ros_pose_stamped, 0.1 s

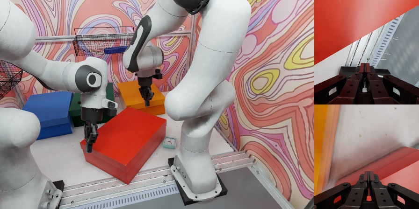R 348 -186 160, -13 -2 -99, -94 -33 13, 1. L 72 94 163, -40 23 -89, -88 -34 32, 1. Camera -460 -37 644, 83 -21 -52, -25 -97 0
right_pose: {position: {x: 0.3482, y: -0.1864, z: 0.1604}, orientation: {x: 0.814, y: -0.577, z: -0.045, w: 0.046}}
right_gripper: {position: 0.0013}
left_pose: {position: {x: 0.0722, y: 0.0943, z: 0.1634}, orientation: {x: 0.785, y: -0.572, z: -0.237, w: 0.028}}
left_gripper: {position: 0.0013}

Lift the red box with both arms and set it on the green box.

right_pose: {position: {x: 0.3493, y: -0.1813, z: 0.1565}, orientation: {x: 0.816, y: -0.574, z: -0.050, w: 0.043}}
right_gripper: {position: 0.0001}
left_pose: {position: {x: 0.0692, y: 0.0904, z: 0.1588}, orientation: {x: 0.789, y: -0.565, z: -0.237, w: 0.032}}
left_gripper: {position: 0.0002}
